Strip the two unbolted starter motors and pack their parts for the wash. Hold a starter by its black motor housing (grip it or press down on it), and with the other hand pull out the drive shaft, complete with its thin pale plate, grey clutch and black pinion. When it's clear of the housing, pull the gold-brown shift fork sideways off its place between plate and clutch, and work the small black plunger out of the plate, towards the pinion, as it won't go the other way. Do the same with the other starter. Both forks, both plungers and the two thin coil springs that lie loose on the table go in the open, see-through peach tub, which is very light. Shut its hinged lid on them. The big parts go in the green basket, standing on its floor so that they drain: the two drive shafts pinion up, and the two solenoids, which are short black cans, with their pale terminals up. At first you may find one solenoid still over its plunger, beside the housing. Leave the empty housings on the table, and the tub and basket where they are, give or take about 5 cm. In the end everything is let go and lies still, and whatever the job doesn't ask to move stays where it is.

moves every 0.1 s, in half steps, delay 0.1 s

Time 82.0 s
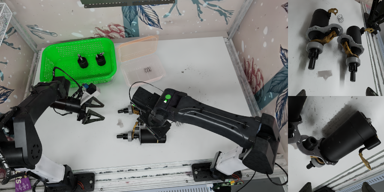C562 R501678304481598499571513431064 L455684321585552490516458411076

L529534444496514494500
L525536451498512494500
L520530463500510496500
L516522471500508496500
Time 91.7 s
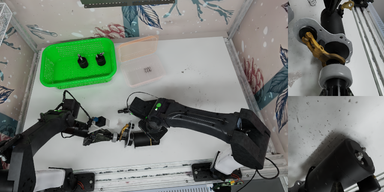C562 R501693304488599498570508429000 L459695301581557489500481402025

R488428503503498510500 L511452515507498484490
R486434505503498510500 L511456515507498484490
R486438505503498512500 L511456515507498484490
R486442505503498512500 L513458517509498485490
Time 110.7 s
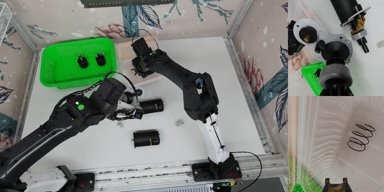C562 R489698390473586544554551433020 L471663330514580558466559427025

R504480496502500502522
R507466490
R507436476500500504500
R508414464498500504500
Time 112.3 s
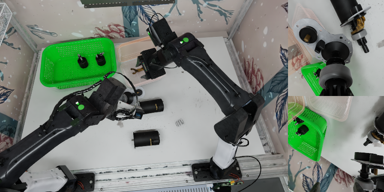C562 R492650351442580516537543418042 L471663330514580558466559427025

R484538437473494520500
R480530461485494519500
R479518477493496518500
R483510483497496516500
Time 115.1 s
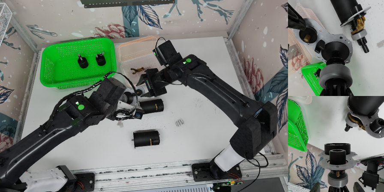C562 R491661339432573502535535413042 L471663330514580558466559427025

R488526507
R489530509
R489532509498502494500
R491534510498502494500
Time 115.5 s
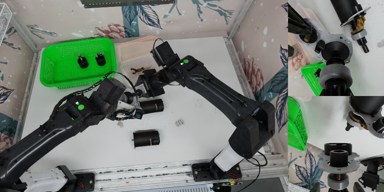C562 R489663338432573502536536414042 L471663330514580558466559427025

R491534510498502494500
R494534508
R496530508
R498526506
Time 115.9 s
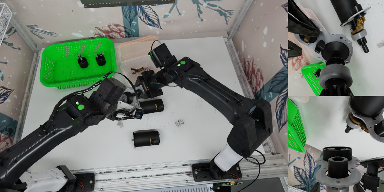C562 R488666338432574501537535414042 L471663330514580558466559427025

R500520508
R500518508
R500518506
R500518506
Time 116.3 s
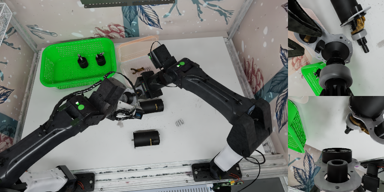C562 R488666339433574502537535414042 L471663330514580558466559427025

R500516506
R500510502
R502504502
hold
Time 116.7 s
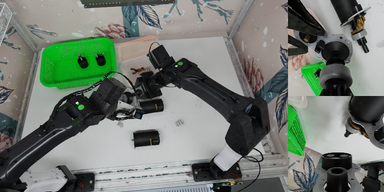C562 R488668339434575502536534413042 L471663330514580558466559427025

hold
hold
R500500500500500500460
R500500500500500500460
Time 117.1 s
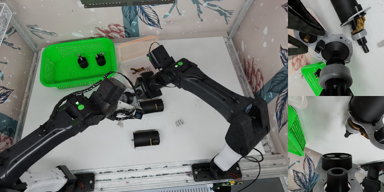C562 R488668339434575502537534413027 L471663330514580558466559427025

R500498500500500500474
R500496498500500500474
R496490494500498502474
R493484490
R487472483498498506490
R481462477497496510490
R478450471495494516490
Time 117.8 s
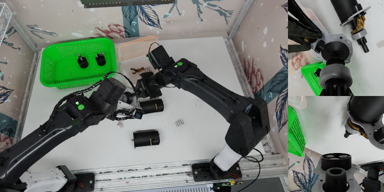C562 R488668339435576502536534413027 L471663330514580558466559427025

R474440466493490520490
R470430462492488526490
R467420456492486530490
R465416454490484533490
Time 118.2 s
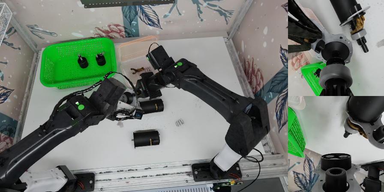C562 R488668339435576502536533412027 L471663330514580558466559427025

R463412452490482535490
R465412452492482536490
R465414454492482534490
R467414456494482534490 L502502504
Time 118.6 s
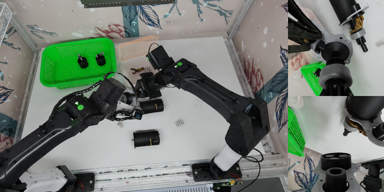C562 R487668338434575501535532412027 L470663329513581558465558427025

R467414456494482534490 L502500504
R467414456494482534490 L502500504
R467416456494482532490 L504500502
R468418458496484532490 L504500502
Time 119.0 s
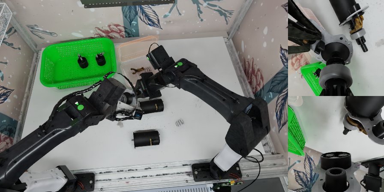C562 R487667338433574500535531412027 L470663329514581558465558427025

R470422462496484530490 L504500502
R480442473499488522490 L502502502
R498486504500498506490 L496506496
R507524516498504494490 L492510494494500504490
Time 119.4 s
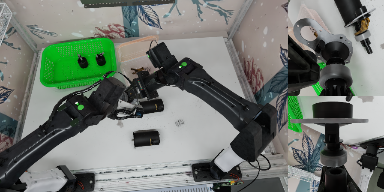C562 R482653330421561491538537415027 L472661331516579560467561428025

R509534517499506490490 L492510494494500504490
R507534516499506490490 L492510492494500504490
R507532514498504492490 L494510492494500504490
R505528510498504492490 L496508492
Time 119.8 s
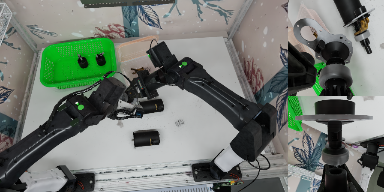C562 R482655332422562492537535414027 L471662330515579559466560428025

R506520504500502494490 L496506496
R504510500
R502504500
hold
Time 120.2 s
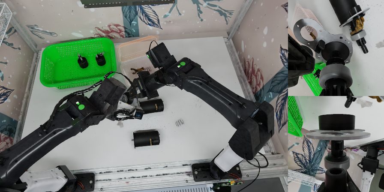C562 R483657332424564493537534414027 L471663329514581557466558426025

hold
hold
R516496499 L496498498
R534492500 L492500496500502502490
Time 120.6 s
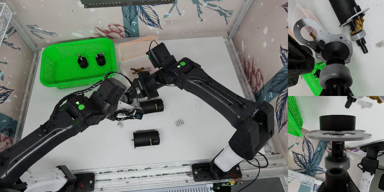C562 R483657333424564493537535414027 L471663329514581557466558426025

R547482523502502494490 L474500498494500508490
R552468537507504488490 L456498499485500513490
R533456556513506483490 L441498511479500519490
R516460571515506477490 L439500518473502522490
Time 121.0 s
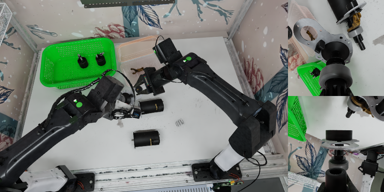C562 R489654340426567499535537414027 L466662331510584553466553423025

R508482567512506475490 L447508515473504522490
R506508566508510470490 L445534511469508524490
R506524564508510468490 L442554507462510526490
R504524562508510470490 L446560503462510526490
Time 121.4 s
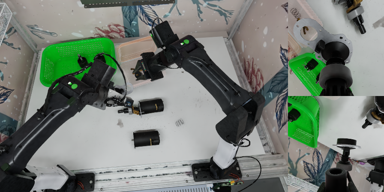C562 R488652353434575507536540416027 L458663337502590544464542417025

R504538560510510473490 L442562501462508526490
R507550556510512473490 L440560494463508524490
R509554555510512475490 L438556490465508524490
R504558560512512475490 L438554492463508524490
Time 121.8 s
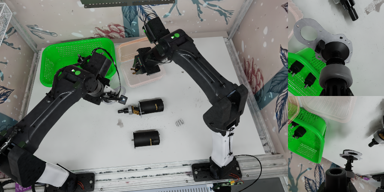C562 R488660362445583513537538415027 L450672342492595532461527412025

R502556564515510477490 L440550490463508524490
R500552564517510479490 L442546491463508524490
R496552566519510479490 L453546485465508522490
R494552568521510479490 L459550480467508520490
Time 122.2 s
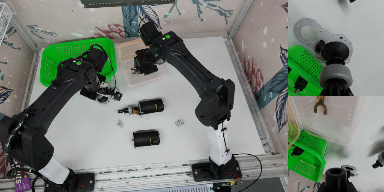C562 R489671371456588518538537415027 L443678347486596523460516409025

R492548568521508481490 L465552474467508518490
R492552568519508479490 L472552466471508516490
R492554568519508479490 L476552465475506513490
R492550564519508481490 L478548461479506511490
